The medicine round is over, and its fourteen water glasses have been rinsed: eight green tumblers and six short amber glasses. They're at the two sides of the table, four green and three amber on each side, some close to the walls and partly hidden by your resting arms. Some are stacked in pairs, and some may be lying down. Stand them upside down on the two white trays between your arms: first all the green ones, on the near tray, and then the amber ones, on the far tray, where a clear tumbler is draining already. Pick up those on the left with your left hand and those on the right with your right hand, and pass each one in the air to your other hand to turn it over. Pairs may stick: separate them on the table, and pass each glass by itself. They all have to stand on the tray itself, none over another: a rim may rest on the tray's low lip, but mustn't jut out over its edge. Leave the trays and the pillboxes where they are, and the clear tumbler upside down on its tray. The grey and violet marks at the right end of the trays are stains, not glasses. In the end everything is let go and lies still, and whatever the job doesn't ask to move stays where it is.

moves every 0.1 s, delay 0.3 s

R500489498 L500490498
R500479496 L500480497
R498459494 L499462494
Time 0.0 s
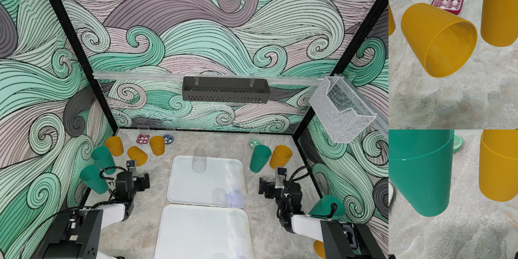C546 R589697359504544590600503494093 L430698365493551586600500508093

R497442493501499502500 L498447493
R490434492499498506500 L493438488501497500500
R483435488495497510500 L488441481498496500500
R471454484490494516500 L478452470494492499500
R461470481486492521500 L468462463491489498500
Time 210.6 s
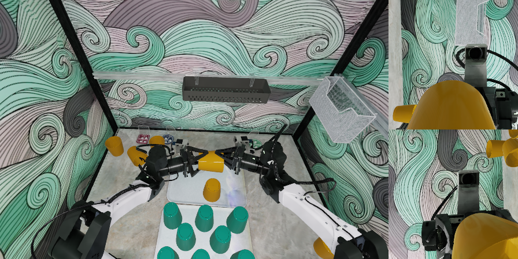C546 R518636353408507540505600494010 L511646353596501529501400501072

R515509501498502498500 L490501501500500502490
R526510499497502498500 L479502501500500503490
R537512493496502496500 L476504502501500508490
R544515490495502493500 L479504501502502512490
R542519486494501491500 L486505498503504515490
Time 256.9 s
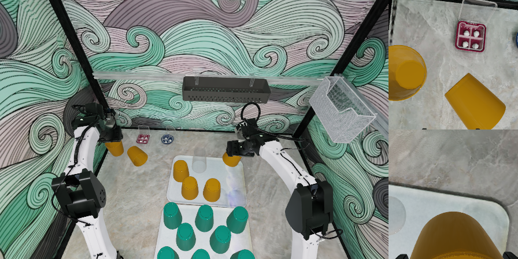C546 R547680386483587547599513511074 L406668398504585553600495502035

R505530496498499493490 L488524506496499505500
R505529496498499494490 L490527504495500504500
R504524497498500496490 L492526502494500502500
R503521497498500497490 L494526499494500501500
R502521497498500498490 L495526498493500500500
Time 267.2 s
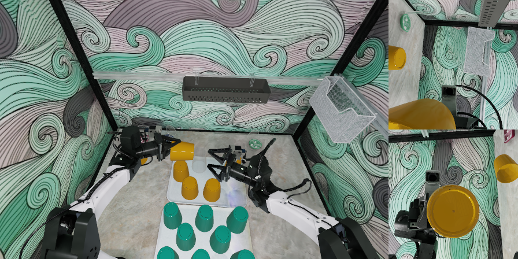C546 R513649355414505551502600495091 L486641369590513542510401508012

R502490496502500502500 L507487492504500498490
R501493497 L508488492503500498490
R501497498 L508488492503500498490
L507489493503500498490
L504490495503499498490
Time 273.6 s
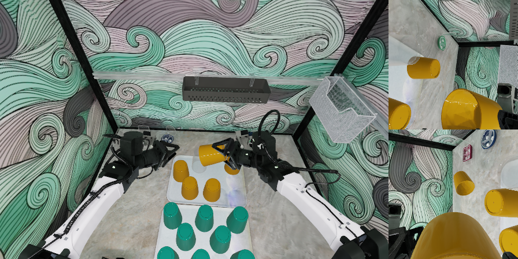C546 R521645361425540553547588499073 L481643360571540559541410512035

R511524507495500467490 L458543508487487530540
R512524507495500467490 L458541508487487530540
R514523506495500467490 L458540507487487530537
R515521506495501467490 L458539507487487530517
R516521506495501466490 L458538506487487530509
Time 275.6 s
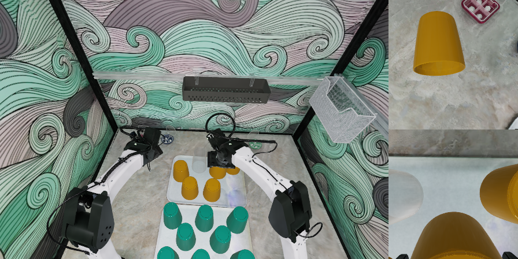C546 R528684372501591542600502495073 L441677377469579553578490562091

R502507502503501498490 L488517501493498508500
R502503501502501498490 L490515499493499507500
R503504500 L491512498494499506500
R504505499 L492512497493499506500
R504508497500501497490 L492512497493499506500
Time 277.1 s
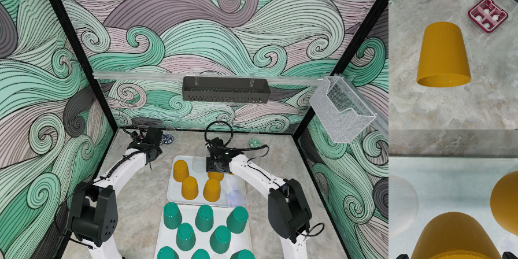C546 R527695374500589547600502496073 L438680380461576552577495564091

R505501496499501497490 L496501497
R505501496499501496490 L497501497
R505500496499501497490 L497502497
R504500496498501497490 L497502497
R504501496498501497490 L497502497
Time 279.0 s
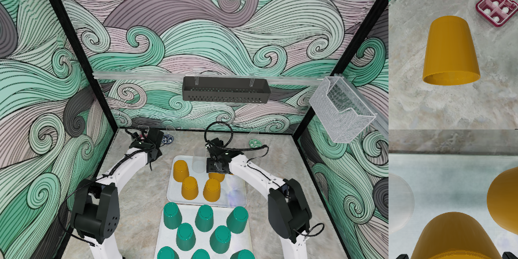C546 R528695373502589546600500495073 L437682379459578548577501564091

R501503501 L493510505
R501506502 L488518511499498500500
R500509503 L483528518
R500511503 L480532524501497500500
R500512504 L484527524
R500513503 L486523525503499499500
R501513503 L488520525504500498500
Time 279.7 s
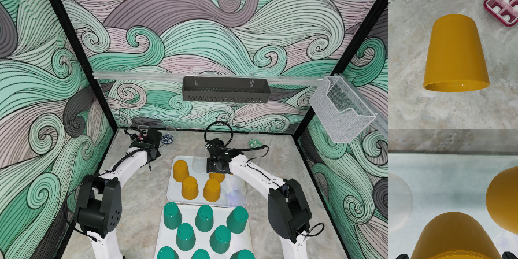C546 R528695373502589546600500495073 L433688381457578545575504566091

R501512502499500499515 L488519525504501498500
R501512501499500499515 L488522522504501498500
R502512501499500499514 L490521519503502498500
R503512499 L491520518503502497500
R504502497497500498500 L496512515503502497500
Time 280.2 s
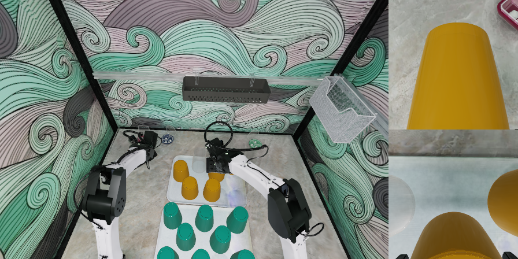C546 R528695374502588547600501495079 L427699389455578543573505568091

R504492496497500498500 L499505512503502497500
R504478494497500499500 L503500509503502498460
R502464494498500501500 L504499507503502498460
R502461492 L503500505502501498460
R500459487497500509500 L503500505502501498460
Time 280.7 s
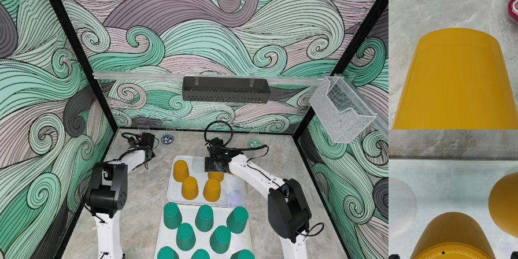C546 R528694375501588547600501495086 L423705393455578544573504568087

R498460483497500517500 L503500505502501498460
R496467481496500523500 L503500505502501498490
R493474481496500527500 L503500505502501498490
R493483484496501528500 L504488504502502498490
R490486487496500529500 L505477502502503498490
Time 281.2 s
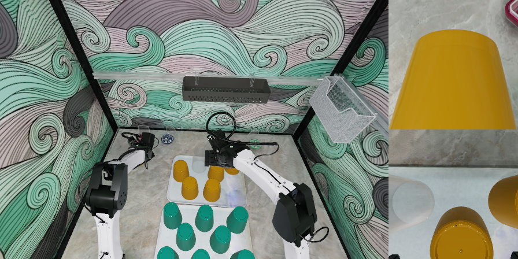C546 R526679373493587549600509497086 L423705393455578544574504567082

R487485489497500529500 L508464499503507499490
R486481492499500529500 L512452495503512500490
R488481494500500524500 L513449494504512500490
R488480494500499525500 L516451492505517501490
R488478493500499527500 L520462488504522502490
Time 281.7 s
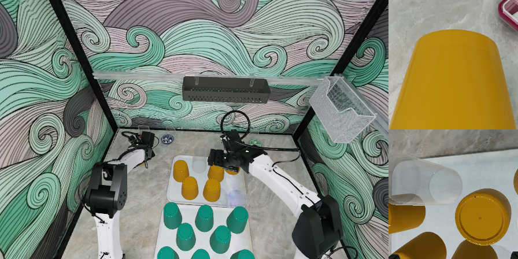C546 R524673366469582547592538495086 L424703393457579545576504565082

R488478491499499529500 L525473486502526503490
R488474491500500531500 L530474490504529503490
R486471492500499532500 L532470495506530502490
R486470491501499532500 L533467496508531502490
R486468492501498533500 L532465497509531502490
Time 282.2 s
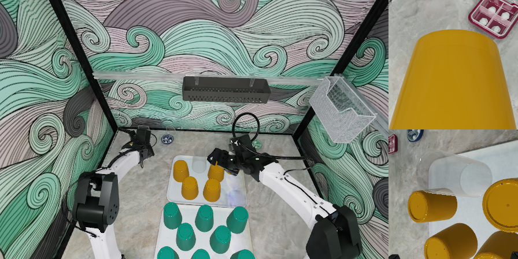C546 R521667363448570549578562494086 L428691389467577554588505547082

R487468491501498533500 L532466496509531502490
R488466492502498533506 L533467496509532502490
R488465491502498532506 L534467495509532502490
R489463491502498532500 L535467494509532502490
R490462490503498532500 L535467493509532501490
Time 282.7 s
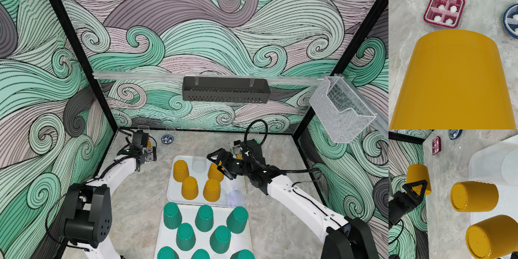C546 R518661358428548550552585493088 L437685386486576564599506515082

R491463490503498531500 L535467492509532501490
R491464490504498529500 L535468490508533501490
R493467492504498524500 L535470488508533501490
R494470491504497520500 L534470487507533501490
R495477492503497514500 L534469486507533501490
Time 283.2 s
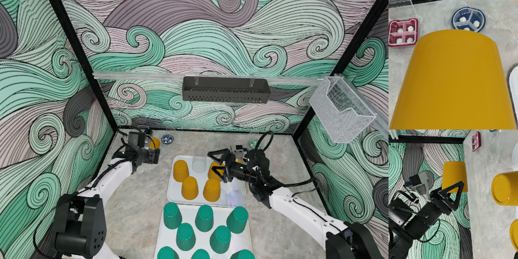C546 R515654356418522553521597492092 L446677383507572569598509481082

R497486493503497509500 L534465486507532501490
R498492494502497505500 L535461487508533500490
R498497495501497503500 L535459487509533500490
R498499495501497502500 L534460485509533500490
R498500495500497501500 L535464483508533500490
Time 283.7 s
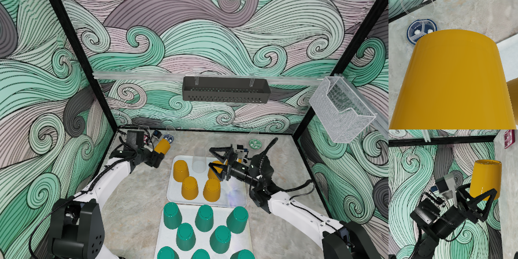C546 R514646355416504554502600496092 L456672379531572562582513445083

R498501495500497501500 L535468482506533499490
R498501495500497501500 L534471481505533499490
R498501495500497501500 L535476481504533499490
R498501495500497501500 L536480479502534500490
R498501495500497501500 L537482478501534500490
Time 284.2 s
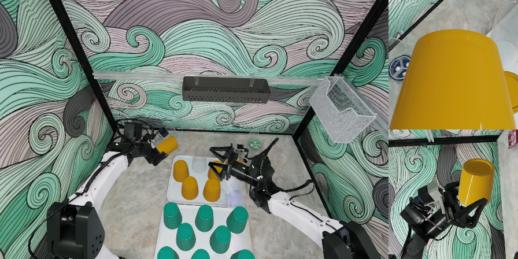C546 R514646355416503554502600497092 L464662377547569555561519423083

R498501495500497501500 L536480476501534499490
R498501495501497501500 L536480474501534499490
R498501495501497501500 L536481472500534499490
R498502496 L537484470500530498490
R498502496 L536488469498524497490
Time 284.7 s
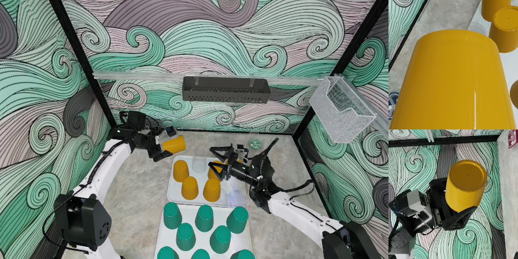C546 R514646355416503554501600496092 L473654375560570539530525408083

R498502496 L532491469497519496490
R498503496 L527491474497515496490
R498503496 L521491480497512495490
R499503497 L518492483497509495490
R499503497 L518493484497507494490
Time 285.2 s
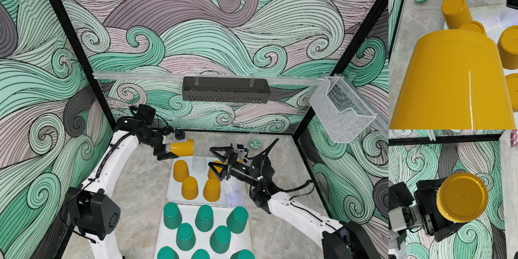C546 R514645355416502554501600497092 L483650368566572521500528404083

R499503497 L519493484497506494490
R499503497 L519493484498505494490
R499503497 L518492484498505494490
R499503497 L517493485498504494490
R499503497 L514492487498503494490
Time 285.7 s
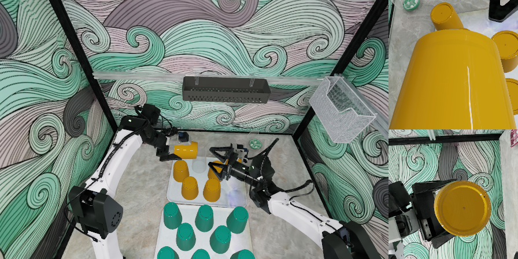C546 R513645355415502553501600497092 L486650366567572518495528404083

R499502499 L511491488498502494490
L509490489498502494490
L509490489498502494490
L509490489498502494490
L509490489498502494490
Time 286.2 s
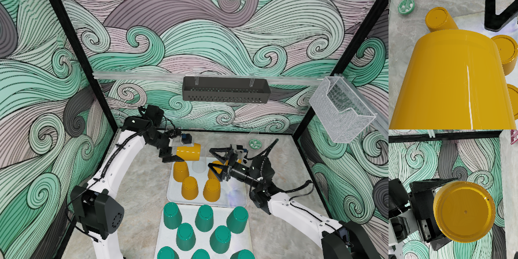C546 R513646354415502552500600497092 L489650365567572516493527404083

L509490489498502494490
L509490489498502494490
L508490489499502495490
L506491491500502496490
L503491494501501497490
L501492496
L501493497
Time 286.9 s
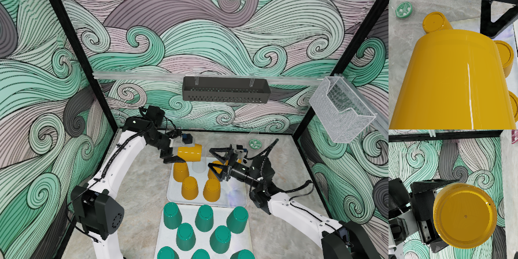C546 R513645354415501552500600498092 L490650363569571514493525403083

L500494497
L500494497
L500494497
L500493497
L501493498
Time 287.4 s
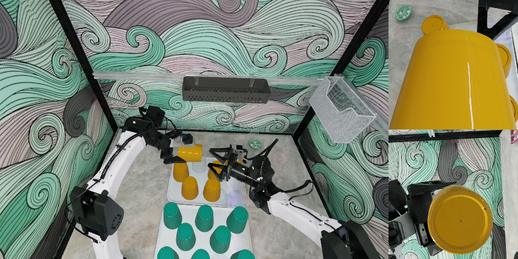C546 R513646354415502552500600497092 L491650363570570513493525403083

L500494498
L500495499
L500496499
L500496499
L500496499
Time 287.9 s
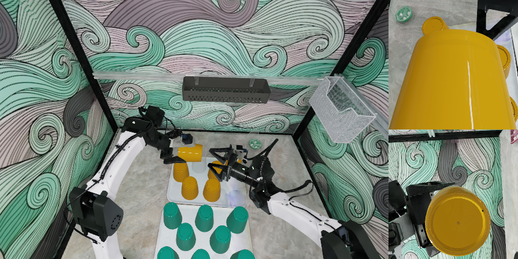C546 R513646354415502552500600497092 L491649362570570513493525404083

L500496499
L500496499
L501495499501502502490
L502494499500503505490
L503493499500504509490
L504500501499505513490
L503513501496505517490
L500520500494505519490
L507522493493503516490
L514521485493501513490
L518520481494500510490
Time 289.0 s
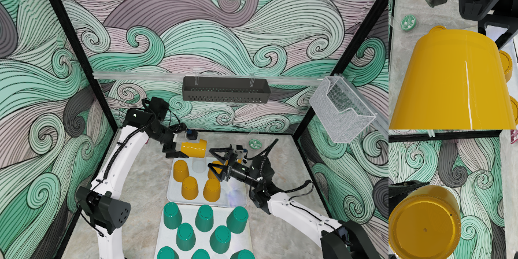C546 R513646354415502552500600497092 L495641363567573514486531406083

L522516482495500507490
L519509487498499505490
L512501494501497503490
R500500500500500499460 L503498500503496503490
R500500500500500499460 L498499503503496503490
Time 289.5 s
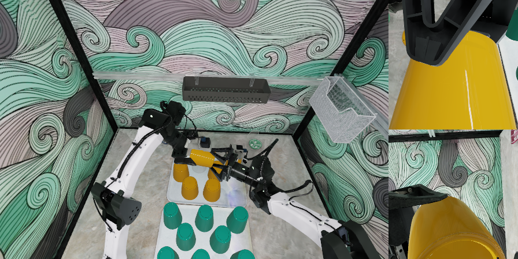C546 R513646354415502552500600497092 L503646356559580505478522405083

R500502500499500499460 L497499504502497502490
R500502500499500499460 L497499505502497502490
R500502500499500499460 L497499505502498502490
L497499505503498502514
L496499505503498502510
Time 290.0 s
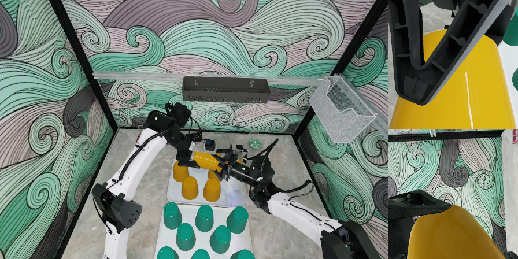C546 R513645354414501552500600498077 L506646354559581505479522405083

L496499505502498502510
R500499500500500500460 L495500503502498503500
R511497499502500499460 L485495502501498503500
R522497497502500498460 L475488501501498503500
R526500495504498492490 L463486498502499502500
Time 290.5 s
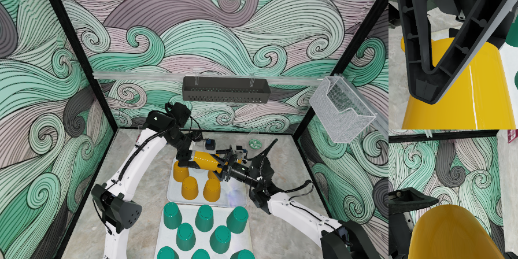C546 R513647354415503552501600495076 L506646355559580507479523405091

R527501493505497487490 L453488496503501501500
R519498491507496487490 L456497494501502502500
R514499490507495486490 L464514495501501500500
R513497492508495484490 L473531497502501497500
R514496494508495484490 L476540501502499495500
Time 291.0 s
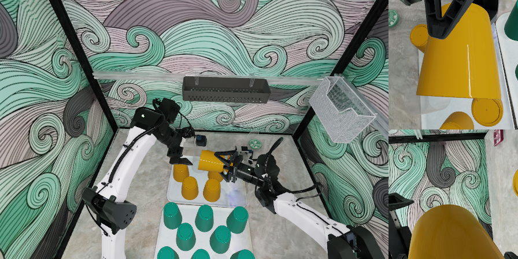C546 R520650353415511551510599494075 L496640355560579511482527405091

R515495494509495483490 L471521515505494493500
R515497493509495483490 L466501523506490492500
R515499492508495483490 L460491523505487492500
R515499492508495483490 L457489516501486493500
R515499493508496483490 L458490511497486493500
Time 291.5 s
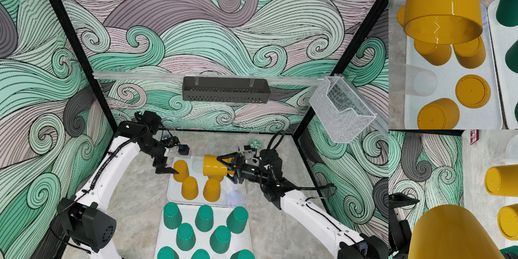C546 R524654351416527547529596497075 L484650353564576511488525404091

R516498494508496482490 L458490510494486493500
R514496496507498487490 L470494506494490495500
R515496497507498487490 L469498500493491498500
R516499497507498486490 L466507494491492500500
R517498497508497484490 L457512492490491501500
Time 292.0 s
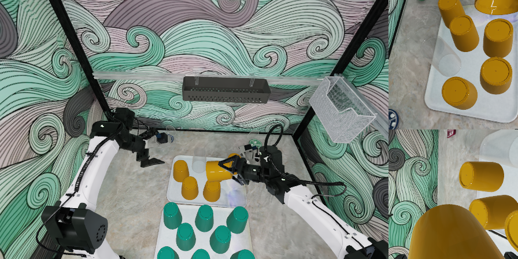C546 R528657349421544542550586503075 L466643361568568528511528405091

R514495499507498487490 L464510493492493502500
R515498498507498486490 L476520484493500506500
R517501498506498484490 L486530476494505509500
R517502498506498483490 L488536472494507511500
R519504498507497480490 L490535474495508513500
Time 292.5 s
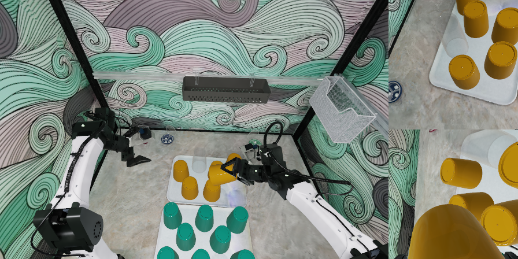C546 R531659347427555541562578508075 L454643361565569531521523405091

R520507498507496477490 L490530479497508513500
R523511497506495474490 L491523485498506511500
R524513497506495472490 L492517490498504508500
R523515495506495471490 L492511496498502506500
R523515494506494471490 L493509497498501505500
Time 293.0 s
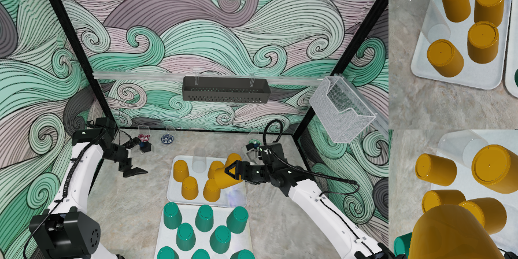C546 R537662346439568542578561514075 L452652353562575524512521403091

R523517496506495471490 L494509497497500505500
R523518498506495471490 L494509497497500505500
R518527503506496474490 L493509497497500504500
R513536507505496476490 L493509497497500504500
R510542509504497480490 L494509496497500504500
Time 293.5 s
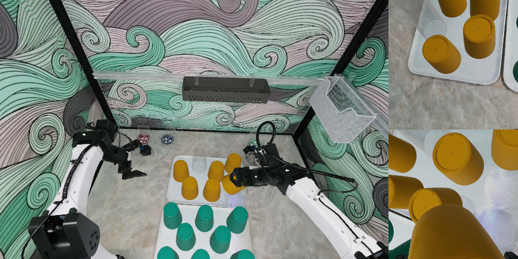C546 R544668344461583541592532523075 L452653352560576523509522403091

R507542510504498484490 L495509496497500504500
R505534511505500489490 L494509496497500504500
R502524512506500493490 L494509496496500504500
R500518512505500496490 L494509496496500504500
R500515510505500497490 L494509496496500504500
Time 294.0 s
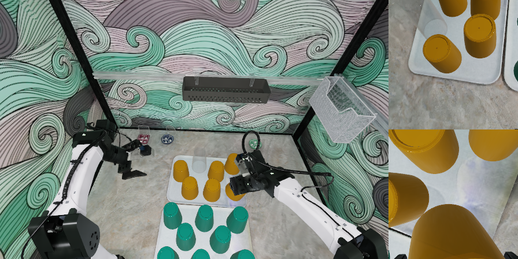C546 R547683344481590540595508529075 L452653352560576524509523403091

R501510507504500498490 L494509496496500504500
R501510504503500498490 L494509496496500504500
R501509503 L494509496496500504500
R501511503 L495508497497500503500
R502512501 L497507497497500502500
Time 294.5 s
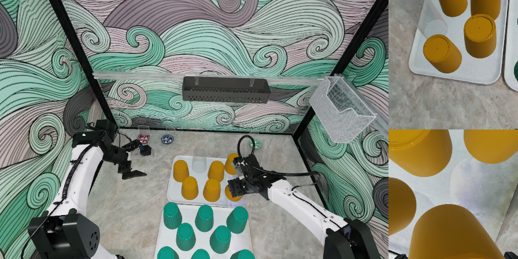C546 R547690346484589542595503530075 L452654352560577524509523403091

R502512501 L498506498497501501500
R501511501 L499505498497501501500
R501507502 L499505498
R501505502 L500504499
R502503501 L499504500
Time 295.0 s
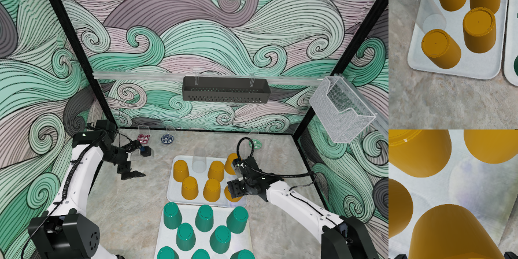C546 R547693347484589543595502530075 L451654351558578523508523403091

R502503500 L500504500
R502503500 L499504500
R502503500 L500504500
R503503500 L499504500
R502503500 L500504500
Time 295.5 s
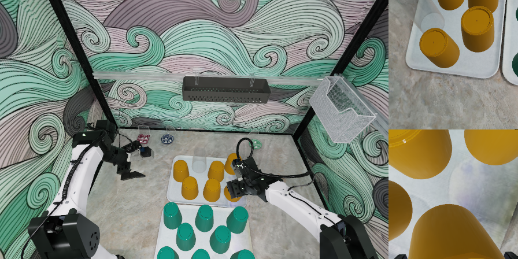C546 R546694347484589543595502530075 L450655351557579523507522403091

R502503500 L499504500
R503503500 L500504500
R502503500 L500504500
R502503500 L500504500
R503503500 L499504500
R503503500 L499504500
R502503500 L500504500
R502503500 L500504501
R502503500 L500504501
R503503500 L499503501
R503503500 L500504501
R502503499 L500504501
R502503499 L500504501
R502503499 L499503501
R502503499 L499503501
R502503499 L500503501
R501502500 L500503501
L500503501
L500502501
L500503501
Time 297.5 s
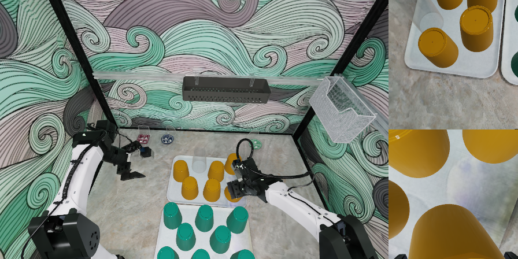C546 R547695347485589543596501530075 L450655351557579522507522403091

R500501500499500497490 L500503501
R499502500498500494490 L500503501
R499502501497500492490 L499503501
R499501501496501490490 L499503501
R501502501495501489490 L500502501
R502502499495501489490 L500502501
R504504498496502491490
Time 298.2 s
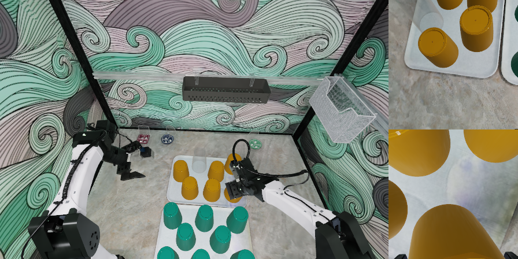C546 R546696347490590542595497531075 L450655351557579522507522403091

R505506497496502493490 L500502501
R506508498496502494490
R507507498496503495490
R507507497497503496490
R507507496497503497490
